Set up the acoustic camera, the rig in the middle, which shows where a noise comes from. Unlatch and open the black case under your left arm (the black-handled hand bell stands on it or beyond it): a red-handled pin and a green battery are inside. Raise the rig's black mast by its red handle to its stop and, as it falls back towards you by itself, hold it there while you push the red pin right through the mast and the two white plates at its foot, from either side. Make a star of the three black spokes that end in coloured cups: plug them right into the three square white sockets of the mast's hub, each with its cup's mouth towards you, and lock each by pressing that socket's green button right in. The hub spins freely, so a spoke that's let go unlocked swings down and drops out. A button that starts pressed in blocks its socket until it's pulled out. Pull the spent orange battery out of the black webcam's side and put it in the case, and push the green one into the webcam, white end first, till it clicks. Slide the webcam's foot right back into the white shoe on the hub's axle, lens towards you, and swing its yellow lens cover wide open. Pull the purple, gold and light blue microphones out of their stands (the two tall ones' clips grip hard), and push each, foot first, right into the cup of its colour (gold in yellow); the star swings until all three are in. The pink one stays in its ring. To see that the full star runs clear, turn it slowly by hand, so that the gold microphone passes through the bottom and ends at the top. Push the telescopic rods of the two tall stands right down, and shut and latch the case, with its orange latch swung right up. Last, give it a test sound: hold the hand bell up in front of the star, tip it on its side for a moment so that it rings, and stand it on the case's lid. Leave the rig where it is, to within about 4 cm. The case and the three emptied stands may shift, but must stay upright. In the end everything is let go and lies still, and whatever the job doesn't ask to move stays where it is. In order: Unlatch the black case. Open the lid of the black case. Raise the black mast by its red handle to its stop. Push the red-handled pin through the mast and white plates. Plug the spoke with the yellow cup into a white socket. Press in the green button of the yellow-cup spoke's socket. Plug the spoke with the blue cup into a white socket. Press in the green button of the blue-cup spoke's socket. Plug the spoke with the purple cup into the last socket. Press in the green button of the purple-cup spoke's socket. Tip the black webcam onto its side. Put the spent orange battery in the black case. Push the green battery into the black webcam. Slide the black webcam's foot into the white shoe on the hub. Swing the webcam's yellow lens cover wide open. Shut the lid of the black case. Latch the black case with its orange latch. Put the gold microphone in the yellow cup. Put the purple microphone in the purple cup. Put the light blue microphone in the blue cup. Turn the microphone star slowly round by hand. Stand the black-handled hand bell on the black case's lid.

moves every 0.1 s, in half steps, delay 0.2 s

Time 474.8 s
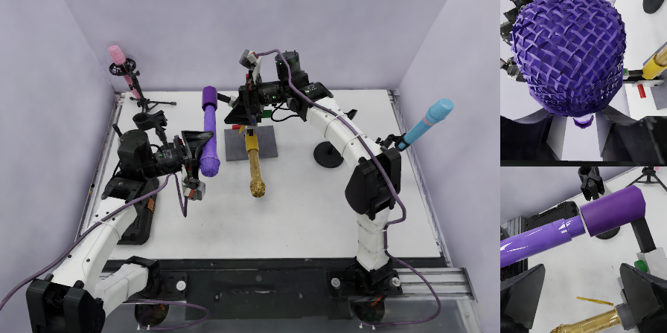C559 R486661396404526510518534592090 L478658369591515540492598482034

L500494516
L501490510
L501486504
L501484502
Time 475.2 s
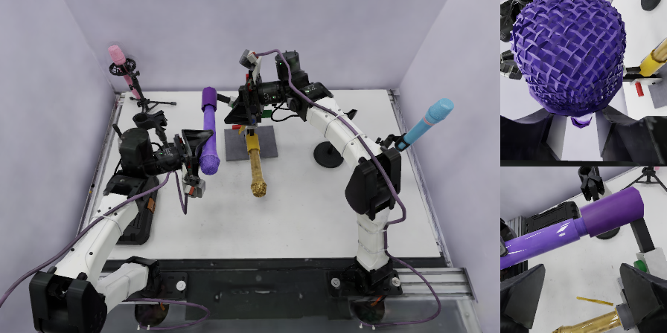C559 R486661396404525510518533592090 L478660371590516540491598481034

L501484502
L501484502
L501484502
L501484502
L501488502
L500496500
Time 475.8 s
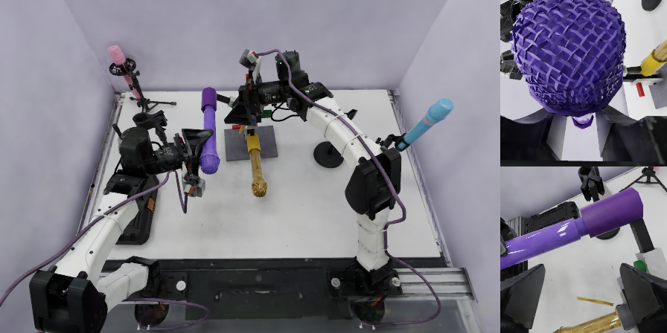C559 R486661396404525510518533592090 L478659371591515539491598482034

hold
hold
hold
L498506507
